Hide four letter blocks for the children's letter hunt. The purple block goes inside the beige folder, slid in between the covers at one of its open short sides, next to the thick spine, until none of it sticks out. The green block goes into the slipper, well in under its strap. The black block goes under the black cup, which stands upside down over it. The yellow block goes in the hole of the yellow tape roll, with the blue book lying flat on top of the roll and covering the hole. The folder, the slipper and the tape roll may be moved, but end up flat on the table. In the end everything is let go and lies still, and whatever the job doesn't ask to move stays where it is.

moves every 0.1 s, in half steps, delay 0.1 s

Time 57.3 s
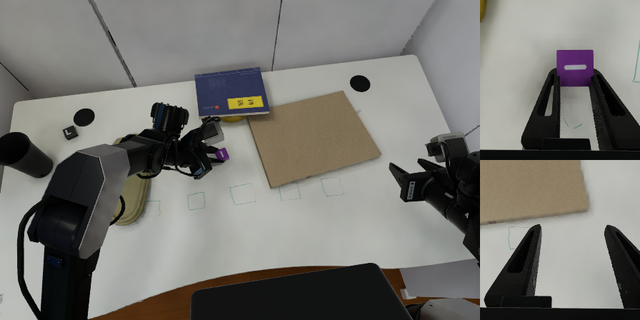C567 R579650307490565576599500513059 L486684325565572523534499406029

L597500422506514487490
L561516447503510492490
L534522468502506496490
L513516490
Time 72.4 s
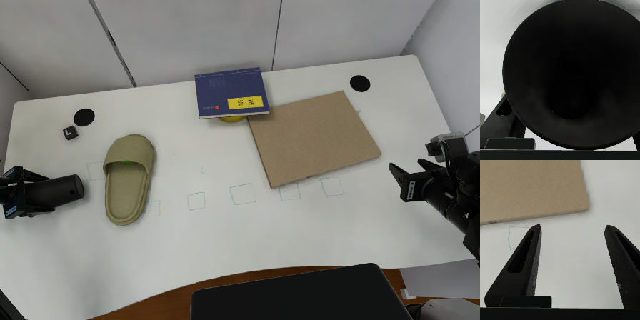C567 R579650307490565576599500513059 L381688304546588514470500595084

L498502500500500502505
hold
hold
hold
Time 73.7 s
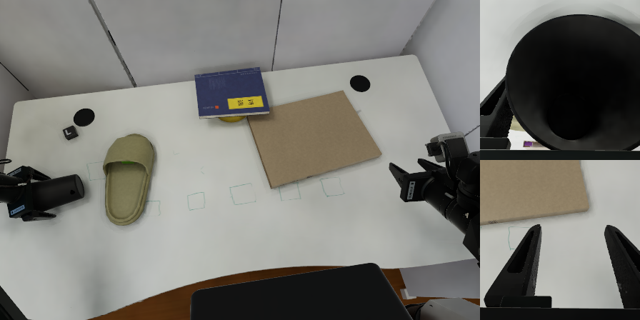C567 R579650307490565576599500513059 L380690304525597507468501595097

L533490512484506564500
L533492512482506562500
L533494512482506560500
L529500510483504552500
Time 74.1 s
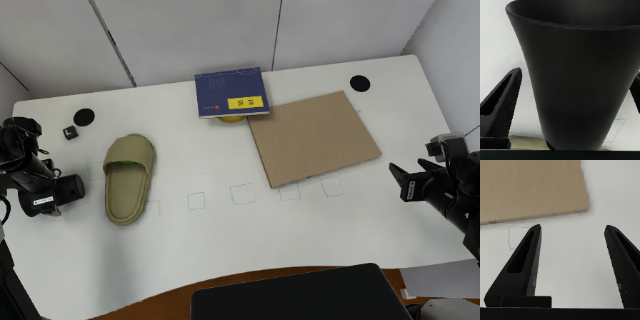C567 R579650307490565576599500513059 L383689305479598493468500595097

L527506507482504544500
L520508505486504530500
L516510504491504521500
L508508501495502511491
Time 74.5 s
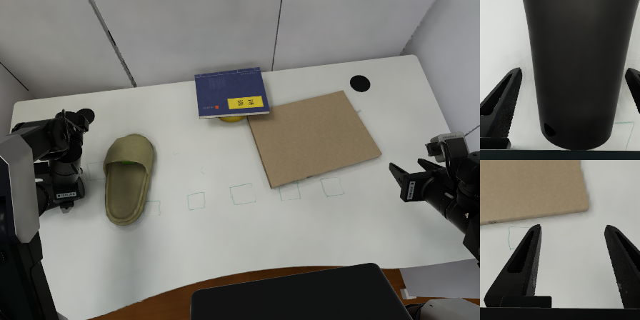C567 R579650307490565576599500513059 L387689306453587485470500595097

L504506501498500502491
L500502500500500500494
hold
hold
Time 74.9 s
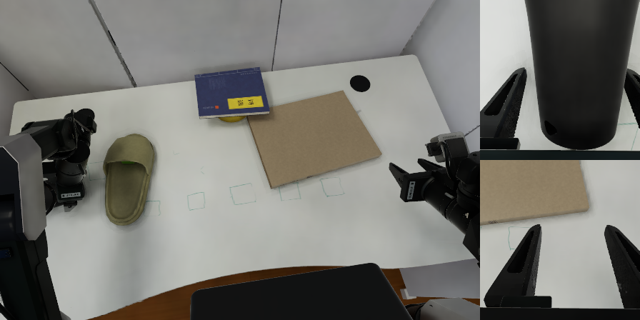C567 R579650307490565576599500513059 L387689306450585484470500595088

hold
L500500500500500500460
L500500500500500500460
L500500500500500500460
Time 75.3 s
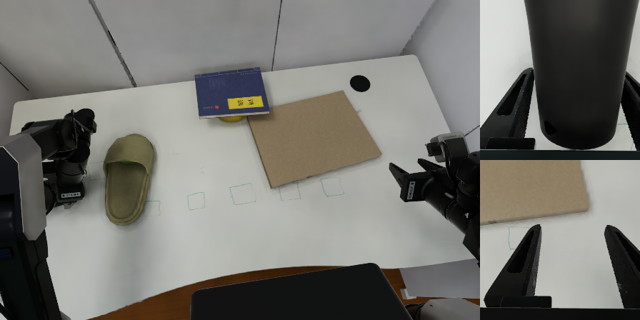C567 R579650307490565576599500513059 L387689307450585484470500595070

L500500500500500500460
L500500500500500500460
L500500500500500500460
hold
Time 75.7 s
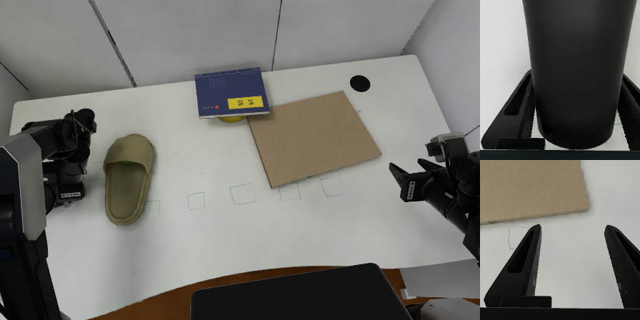C567 R579650307490565576599500513059 L387689307450585484470500595066

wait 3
L499480508505496495490
L500458516509492489490
L499448538527484475490
L495448556541476465490
L488452563545472461490
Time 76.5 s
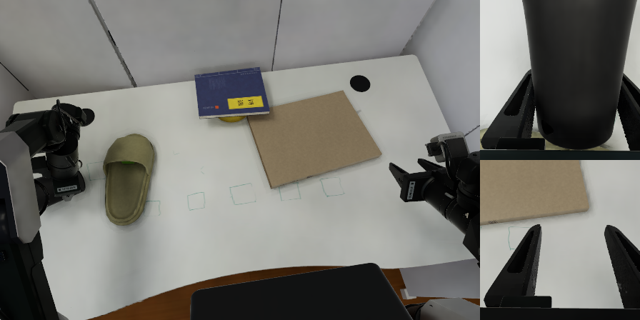C567 R579650307490565576599500513059 L389685311463592490463496593066

L487458569545470459490
L487464569546472457490
L487468571546474457490
L483470568544474457490
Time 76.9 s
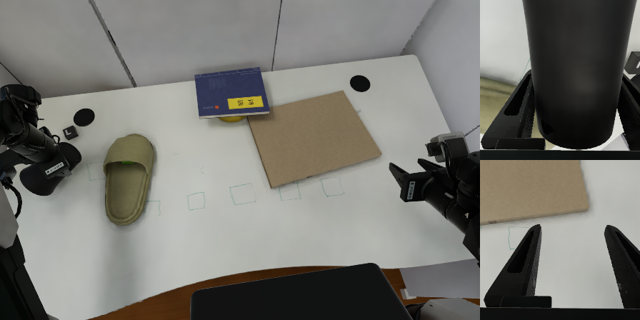C567 R579650307490565576599500513059 L389678324493599515442484580066

L483468568544476455490
L482470566544478453490
L480474564542480453490
L476478559542482453490
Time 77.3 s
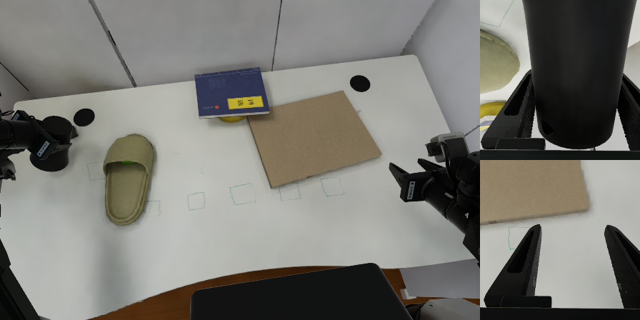C567 R579650307490565576599500513059 L388670339520586547425483564066

L479484554540484453490
L478494546538486454490
L481502540536488458490
L485528524526492471490
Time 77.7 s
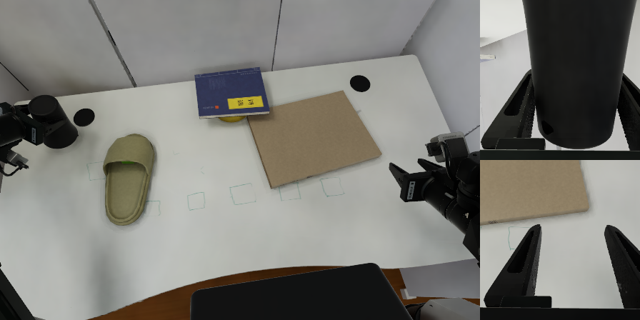C567 R579650307490565576599500513059 L385665350539557572414494551066

L490548515517496480490
L496560503505500489490
L496564498
L498550498
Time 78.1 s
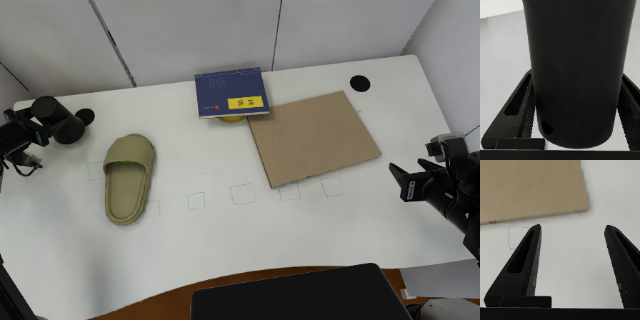C567 R579650307490565576599500513059 L383672354543545579413499548066

L498536498
L500524498498498500532
L501522496496498499532
L501520496496500499526
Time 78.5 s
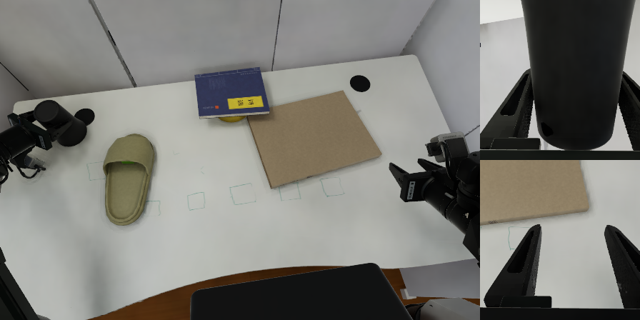C567 R579650307490565576599500513059 L382676354543543579413498549080

L502510498498500500507
L500504500
L500502500
hold
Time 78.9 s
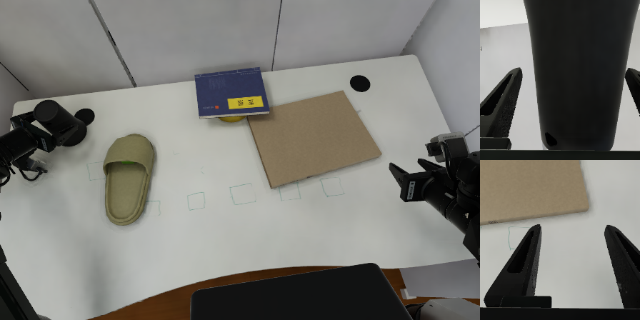C567 R579650307490565576599500513059 L382678353543544579413499548096

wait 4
L492484481
L480468463
L467436441502502502500
L454408430505502509500
L478406433512512532500
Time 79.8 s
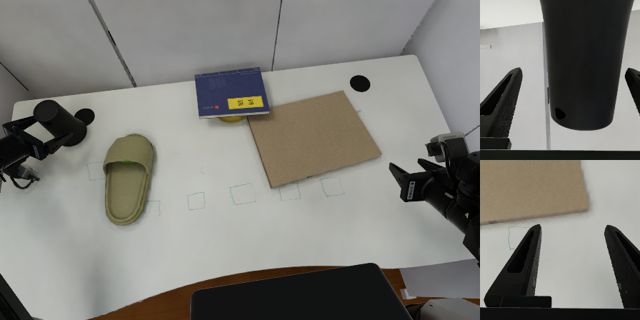C567 R579650307490565576599500513059 L380674345544546577414500550096

L507414444518526553500
L530430451517532559495
L534440454517532559495
L536450454517532559491
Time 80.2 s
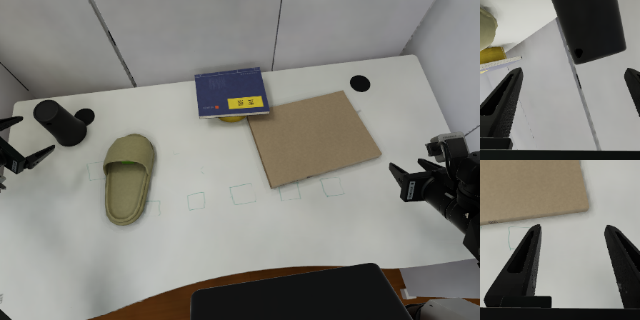C567 R579650307490565576599500513059 L380662334540554574431465563094

L536454454517532559494
L538458452515532558492
L539460450515532558494
L539460448515534558492
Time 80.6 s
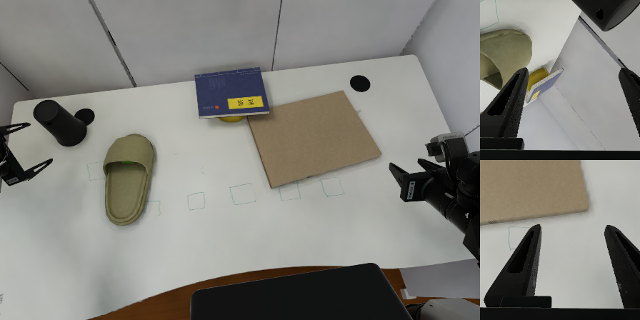C567 R579650307490565576599500513059 L387658325532563571468437571083

L537462448515534558495
L535464450513534558493
L535466448513534560495
L535470448515534560492
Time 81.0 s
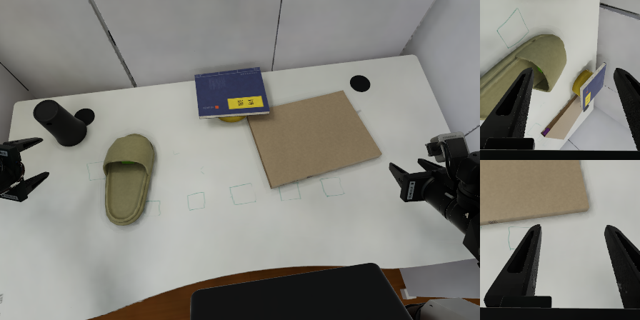C567 R579650307490565576599500513059 L393654315521570568515428568074

L537472446513536558494
L535474444513536558492
L533474444513536558495
L534478442511534558494
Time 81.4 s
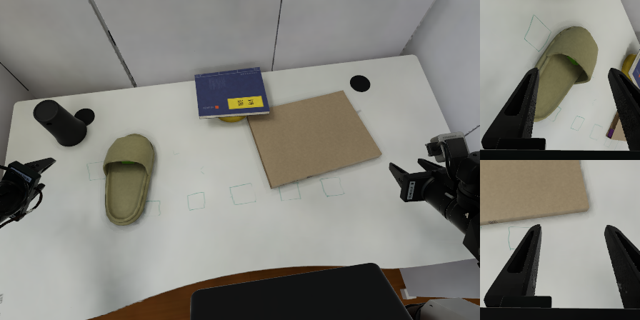C567 R579650307490565576599500513059 L399652304509572569560441554065

L531480443511536558500
L531482443511536558500
L529484443511534558500
L529486449510532550500
